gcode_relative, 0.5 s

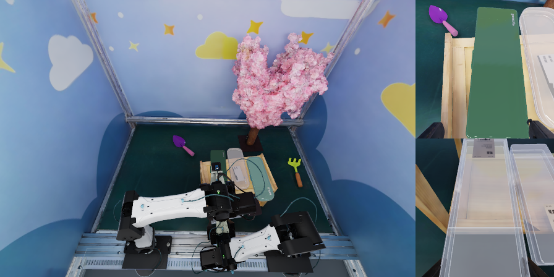R 89 -6 57, 83 13 -55, 15 -99 0, 72. L 170 14 268, 75 2 -66, 8 -99 6, 79. Camera -123 57 899, 64 -1 -77, 1 -100 2

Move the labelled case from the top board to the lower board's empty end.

T1 G91 G1 X3.7 Y-0.7 Z-8.7 A-0.4 B1.8 C0.0 S57.2
T2 G91 G1 X-7.2 Y29.8 Z12.6 A3.0 B0.9 C-7.6 S78.1
